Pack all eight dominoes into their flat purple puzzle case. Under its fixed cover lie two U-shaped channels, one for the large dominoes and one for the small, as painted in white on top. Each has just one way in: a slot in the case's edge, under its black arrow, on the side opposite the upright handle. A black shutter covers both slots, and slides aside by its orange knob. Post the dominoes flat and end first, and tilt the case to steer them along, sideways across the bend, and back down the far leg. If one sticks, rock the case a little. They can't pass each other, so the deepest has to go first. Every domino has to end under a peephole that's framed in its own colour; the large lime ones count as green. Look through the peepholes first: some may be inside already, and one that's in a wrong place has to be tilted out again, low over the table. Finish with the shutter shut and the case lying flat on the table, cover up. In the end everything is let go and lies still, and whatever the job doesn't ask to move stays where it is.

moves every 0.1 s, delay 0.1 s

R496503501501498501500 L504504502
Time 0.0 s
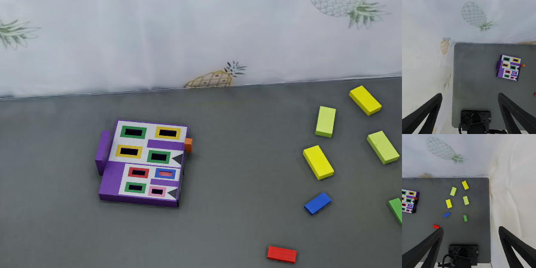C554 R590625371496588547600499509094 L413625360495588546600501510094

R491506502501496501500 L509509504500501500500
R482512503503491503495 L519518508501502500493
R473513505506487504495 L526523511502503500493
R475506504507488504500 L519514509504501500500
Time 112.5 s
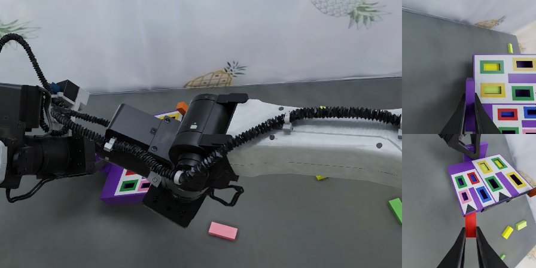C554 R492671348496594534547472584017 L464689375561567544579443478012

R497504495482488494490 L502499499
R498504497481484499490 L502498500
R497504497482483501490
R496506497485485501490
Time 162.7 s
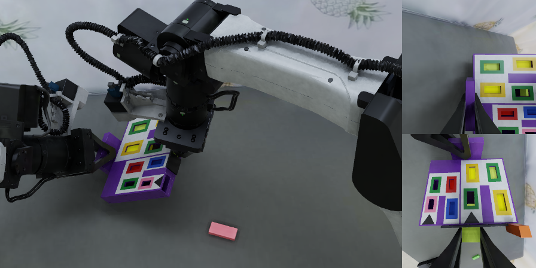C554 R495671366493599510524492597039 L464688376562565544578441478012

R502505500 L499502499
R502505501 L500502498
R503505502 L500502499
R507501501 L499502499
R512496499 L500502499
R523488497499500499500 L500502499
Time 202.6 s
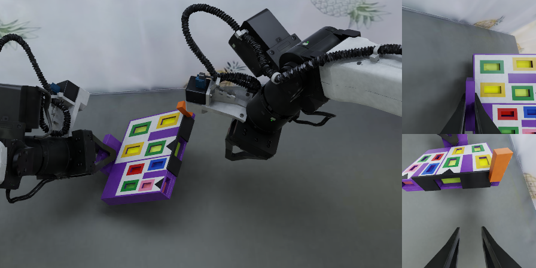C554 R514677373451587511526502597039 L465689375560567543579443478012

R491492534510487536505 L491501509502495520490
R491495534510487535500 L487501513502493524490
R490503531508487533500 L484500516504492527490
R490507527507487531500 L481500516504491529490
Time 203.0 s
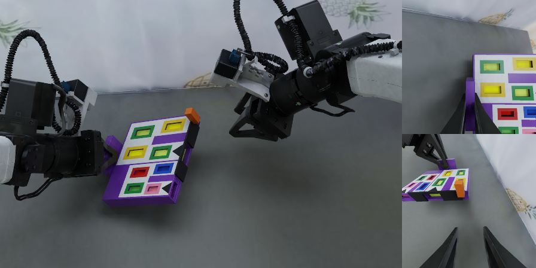C554 R515679386429569513522504598042 L465690376546577545589459480012

R480510518507488526500 L480501515504491529490
R472510511507489521500 L479500515504491528490
R475504503506491515500 L480500513503492522490
R475503499504493511500 L480501513503493521490
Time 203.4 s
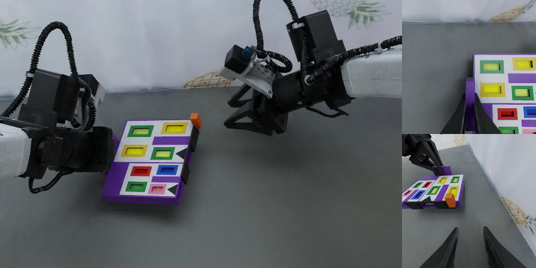C554 R511685392420559512517503598042 L463689377530582548595476483012

R475502496503494509500 L481503513503493520490
R479503495502495508500 L484503512502494518490
R483504495501495507500 L485506512502494517490
R486502496500496506500 L484509512501494517490
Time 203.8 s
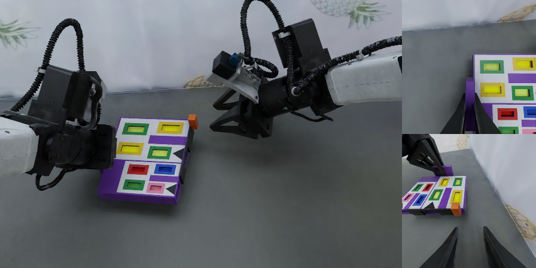C554 R506687392418556512515502599042 L461689379519584550598487485012

R489500496500496506500 L484513511501494516490
R491498495500496506500 L485514510501495514490
R493495496501496506500 L487510510502496511490
R493494496501496505500 L488509510502496510490
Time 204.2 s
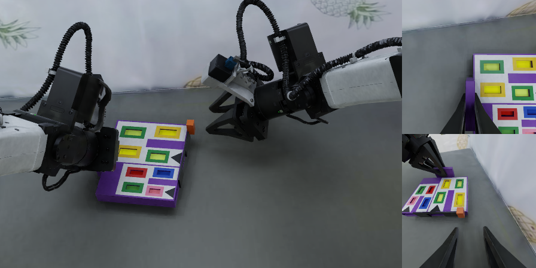C554 R505688392418556511515502599042 L460692379513586549599493487012

R494495495501496505500 L490510510502497509490
R494495495501496505500 L490511510502497508490
R494495495501496505500 L491513510503497508490
R494495495501496505500 L490513510503497508490
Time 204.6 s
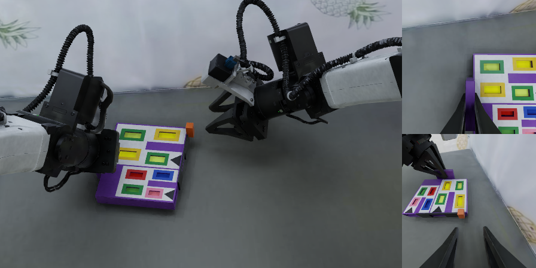C554 R505688392418556512515502599042 L460693379513586549599493487012

R494495495501496505500 L490512509503497508490
R494496495500497505500 L489512507502497508490
R496498495499497503500 L488511506502497508490
R498501495499498502500 L488511505501497508490
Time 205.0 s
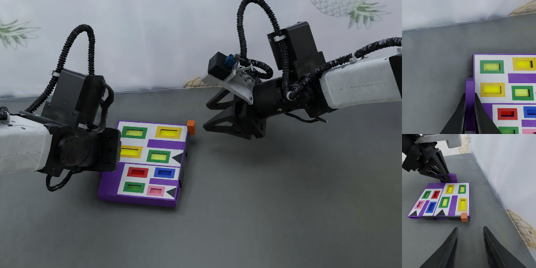C554 R503686392416553511513500599042 L461694380513585551599493487012

R500503495 L488511504501497508490
R500503496 L487512504501497509490
R500504496 L487512504501497509490
R501504496 L487512504501497509490
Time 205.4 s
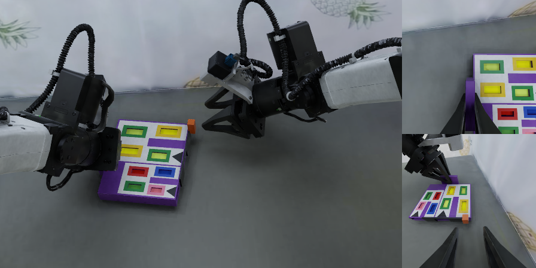C554 R503686392415552511512500599042 L461693380513585551599493486012

R501504496 L487512503501497509490
R501504495 L487512503500497509490
R501504496 L487512503500497509490
R501505496 L488512503500497508490
R501505496 L488512503500497508490
R501504496 L487512503500496509490
R501505496 L487512503501496509490
R501505496 L487512503501496509490
R501504496 L488512503500497509490
R501505495 L488512503500497508490
R501505496 L487512503500497508490
R501504496 L487512503500497508490
R501505495 L487512503501496509490
R501505495 L487512503501496509490
R501505495 L487512503500496509490
R501505495 L487512503500497508490
R501505495 L487512503500497508490
R495506495498500499500 L487512503500497508490
R489507495498501497500 L487512503501496509490
R479508496499502495500 L487512503501496509490
R474509499501503493500 L487512503500496509490
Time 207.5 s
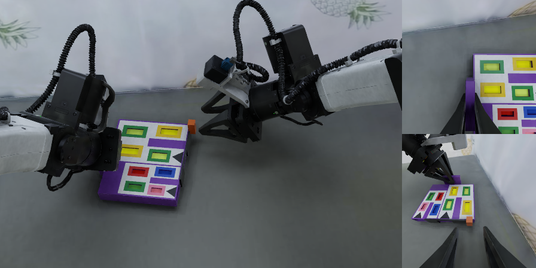C554 R499688388416554506509504599042 L461693380513585551599493486012

R478512506502505494500 L487512503500497508490
R483512513504506495500 L487512503500497508490
R490506508504506497484 L487511503500497508490
R494502500504506497484 L489510503500497507490
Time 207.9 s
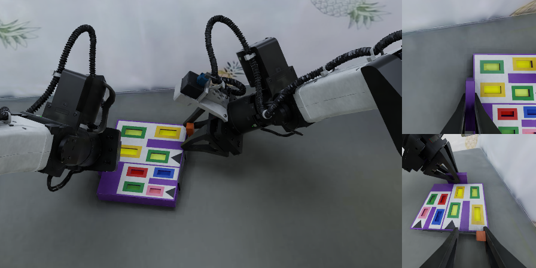C554 R493692386417556507510503599031 L460694380511585551599495487012

R496501492504505497486 L491509503501497506490
R498500485503504498494 L490509503501497506490
R501498485502505497500 L491509504501496505490
R502498485502505496500 L491509504500496505490
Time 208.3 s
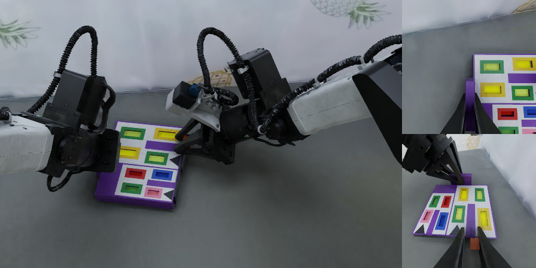C554 R491693380417555507510502599022 L460694380510585551599497485012

R503498490502505496500 L491509503500496504490
R503498488501504496500 L491509503500495504490
R503497489500503497500 L491509503500494504490
R503497490499502497500 L492509503500494504490
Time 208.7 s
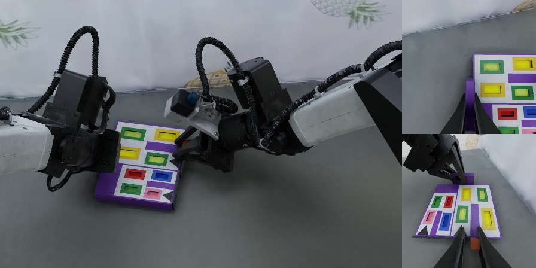C554 R491693380418555512514499599022 L460694380510585551599498484012

R507493491499500497505 L491509504500494503490
R512488491498500497505 L490509504500494504490
R522478493498500497517 L490509504500494504490
R531468496499500497514 L490509504500494504490
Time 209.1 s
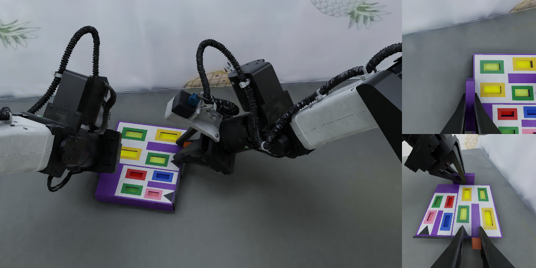C554 R492693378418557511514501599033 L460694380511586551599497483012

R526470498500499498507 L489509504500494504490
R528466500501500499512 L489508504501494505519
R530467497501499498512 L489508504501494505519
R531466494501499498512 L489507504500495505520
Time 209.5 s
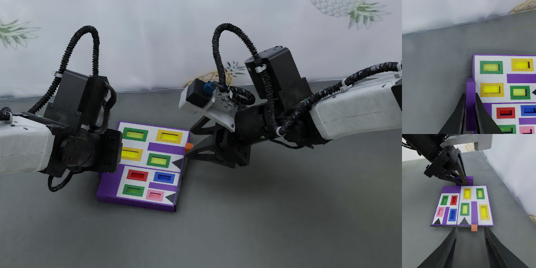C554 R499685378419557511514502599051 L461693382512584553599495485029

R530465494502499499506 L486510498498495507506
R523473493501499499506 L486510496496496508510
R519482492 L486509496496496508507
R514489493 L485504496496496508507
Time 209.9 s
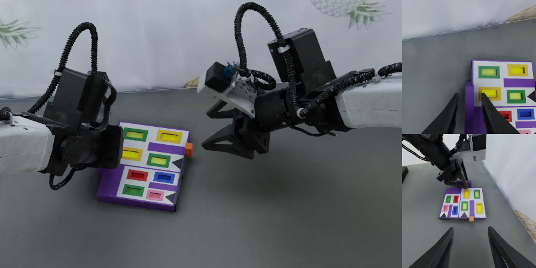C554 R504677378418556511514501599059 L461693382513583554599494485041

R512491495 L485498496496496508500
R510490497 L485486495496496508511
R509489498 L485478494496496508509
R509488498 L477473490495496509513
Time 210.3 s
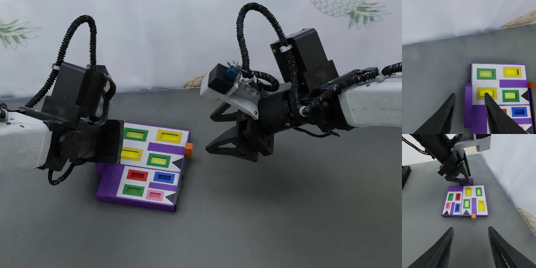C554 R505678377419557510514503599059 L462686384514582556599494485053

R509488499 L471477485493496509509
R509488499 L469490482491496510505
R508488499 L466500480490496511505
R508488499 L466507480490498511500
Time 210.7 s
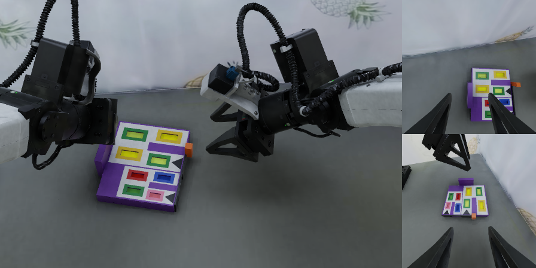C554 R505678377419557510514503599059 L459675383514580558599492488064

R508488499 L466507481491498511500
R508488499 L471508483492499510500
R508488499 L475511483492499510500
R507489499 L476514483491500510500
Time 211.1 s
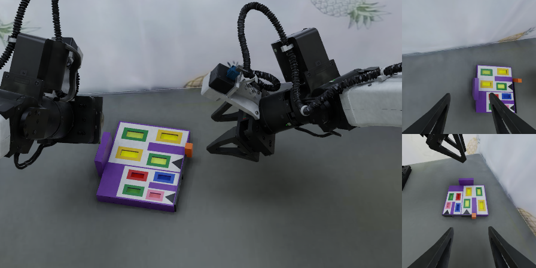C554 R506675377419557511514501599059 L454671381513580558599492488066

R505495499 L475515484491499511500
R503500499 L475515484491499511500
R502503499 L478516484491499510500
R502503500 L478515484491499510500
